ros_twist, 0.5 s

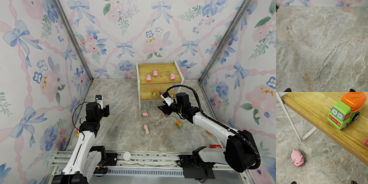R 326 -99 165, 55 61 -58, 73 -68 -2, 60. L 301 316 181, 87 0 -50, 0 -100 0, 62. Camera -127 61 869, 63 2 -78, 2 -100 -1

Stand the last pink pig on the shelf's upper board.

right_twist: {linear: {x: -0.022, y: 0.026, z: -0.114}, angular: {x: 0.05, y: -0.03, z: 0.44}}
right_gripper: {position: 0.065}
left_twist: {linear: {x: 0.000, y: 0.000, z: 0.000}, angular: {x: 0.00, y: 0.00, z: 0.00}}
left_gripper: {position: 0.064}
